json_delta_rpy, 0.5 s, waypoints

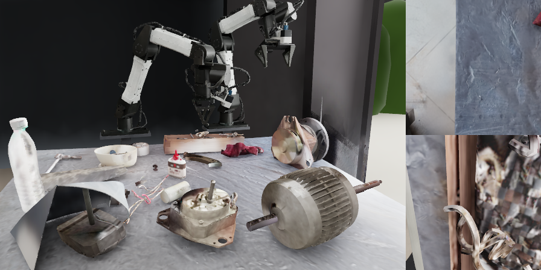R 240 51 112, -14 5 -99, 99 -8 -15, 55. L 255 339 310, 45 -2 -90, -1 -100 1, 94. Camera 1408 -282 369, -93 26 -26, 27 96 0

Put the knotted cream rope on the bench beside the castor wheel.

{"right": {"position": {"x": -0.6, "y": 2.9, "z": -59.8}, "rotation": {"roll": 0.9, "pitch": 0.7, "yaw": 0.3}, "grip": 0.57}, "left": {"rotation": {"roll": 0.0, "pitch": 0.0, "yaw": -0.1}}}
